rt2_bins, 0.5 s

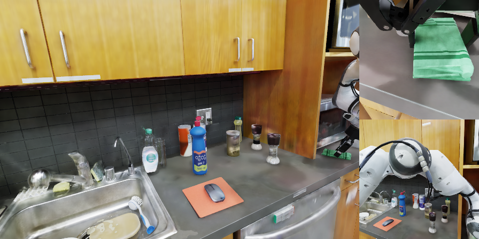R 441 -496 16, 41 13 -90, 34 -94 2, 62. Camera -21 575 441, 90 -38 -21, -40 -91 -8

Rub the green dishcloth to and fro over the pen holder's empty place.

0 129 85 125 127 128 128 192
